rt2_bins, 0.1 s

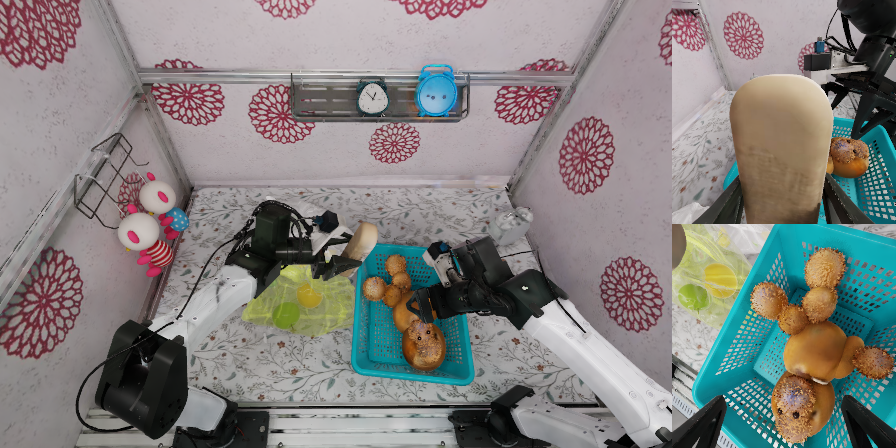R 217 -145 195, 34 42 -84, 39 -88 -28, 91. L 300 21 270, 16 -96 -24, -99 -16 -4, 60. Camera -127 61 885, 63 -1 -78, -1 -100 0

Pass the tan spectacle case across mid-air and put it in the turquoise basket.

0 129 130 139 130 122 140 0 125 123 128 126 128 122 200
